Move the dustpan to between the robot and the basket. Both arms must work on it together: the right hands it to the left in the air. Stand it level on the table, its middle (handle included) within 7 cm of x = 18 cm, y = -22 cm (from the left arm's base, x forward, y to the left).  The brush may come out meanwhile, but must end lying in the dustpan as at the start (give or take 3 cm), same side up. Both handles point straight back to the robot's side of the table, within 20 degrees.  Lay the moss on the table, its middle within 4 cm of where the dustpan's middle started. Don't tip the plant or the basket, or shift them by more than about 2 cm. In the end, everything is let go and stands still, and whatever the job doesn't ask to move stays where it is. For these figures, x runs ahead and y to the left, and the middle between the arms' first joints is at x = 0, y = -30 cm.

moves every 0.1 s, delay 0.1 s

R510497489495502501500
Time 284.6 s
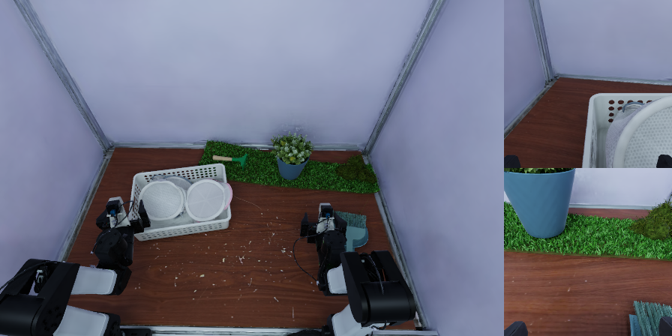C551 R557706367506526596600493496093 L398690368477506597597506522093

R519495477489504503500
R521492474489505503500
R521503468484504504500
R520523464475504506500
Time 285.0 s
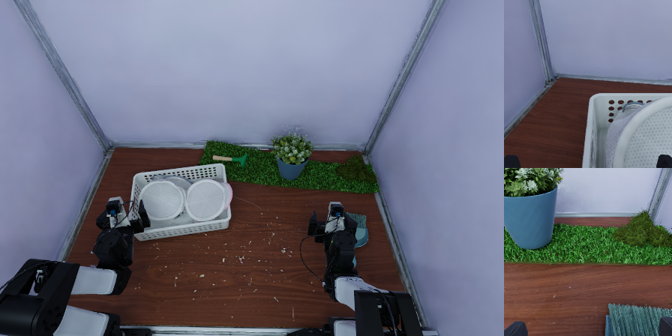C551 R564697361512527596599493490093 L398690368477506597597506522093

R518526468476503506500
R517520468478503506484
R515521469478502507484
R515519469480502506491
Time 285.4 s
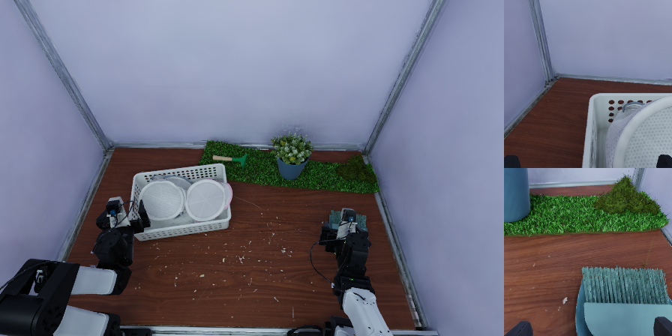C551 R572702352517546587598496483078 L398690368477506597597506522093

R506514478486499505500
R502513482488498504483
R502510485490498503483
R505503487492499502491
